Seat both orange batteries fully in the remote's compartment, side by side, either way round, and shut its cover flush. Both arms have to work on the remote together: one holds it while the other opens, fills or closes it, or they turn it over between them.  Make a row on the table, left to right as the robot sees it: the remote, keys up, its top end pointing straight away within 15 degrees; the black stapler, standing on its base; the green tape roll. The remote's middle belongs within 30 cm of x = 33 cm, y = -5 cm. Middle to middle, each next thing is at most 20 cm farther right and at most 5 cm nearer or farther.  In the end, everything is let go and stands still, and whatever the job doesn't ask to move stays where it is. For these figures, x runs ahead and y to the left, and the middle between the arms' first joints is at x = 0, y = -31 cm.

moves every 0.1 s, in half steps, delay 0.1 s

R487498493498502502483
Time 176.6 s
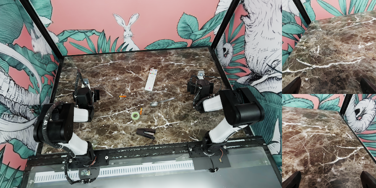C559 R586697393529539587595478478093 L414697380466541585594525525093

R471498486494502503483
R450492474489506509491
R439484467489512513500
R441480467489518513500
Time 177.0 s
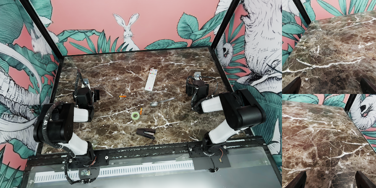C559 R579698390526544586596478482076 L414697380466541585594525525093

R445482465487522513500
R449490458483524513500
R448490451481526512500
R471492463485524509500
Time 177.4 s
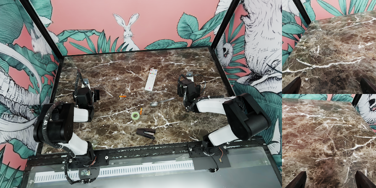C559 R565696386524552582597483482076 L414697380466541585594525525093

R473490462485524509500
R467492457485526509500
R448486453483524509500
R463490465488520505500
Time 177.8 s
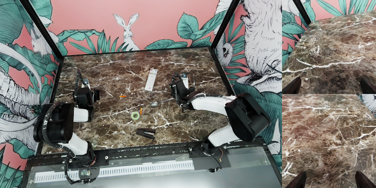C559 R556694381525560576597488478076 L414697380466541585594525525093

R475498460486522503500
R474500454482524502500
R452492452482522504500
R465490465488518503500
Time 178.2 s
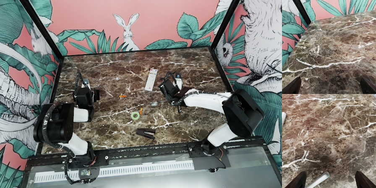C559 R545694376525567569596491474076 L414697380466541585594525525093

R471496459486520503500
R468504455484520503500
R448502451482518504500
R459502458484514505500
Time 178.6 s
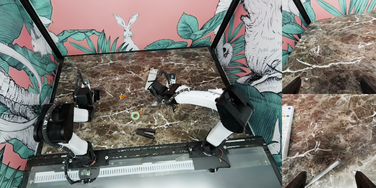C559 R536693371526573564595493469076 L414697380466541585594525525093

R465504457482516504500
R462506455480516504500
R444508451477516506500
R459508456482512502500
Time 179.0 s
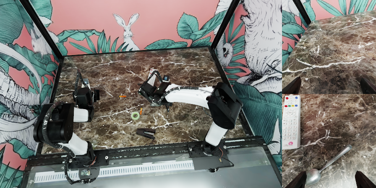C559 R526693366524578557594497465076 L414697380466541585594525525093

R464510455482514502500
R460510452480516502500
R444510449478516504500
R459508456482512502500
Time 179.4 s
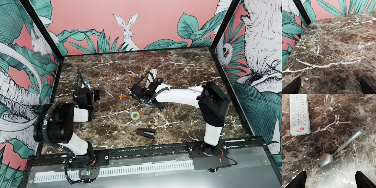C559 R515694361521584550592500461076 L414697380466541585594525525093

R466508455482512500500
R464508453480514500500
R446508451478514502500
R464508455482510498500
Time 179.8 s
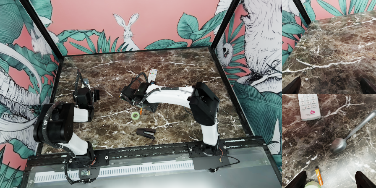C559 R504695356518589543590503457076 L414697380466541585594525525093

R474508456482510497500
R483506460482512497500
R477506464484510497500
R481508466484510497500
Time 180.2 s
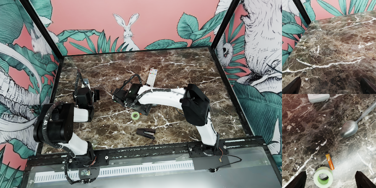C559 R495696351514592536589504454076 L414697380466541585594525525093

R489506469487508493500
R496506474489508493500
R502504476491506491500
R506504476491504491500
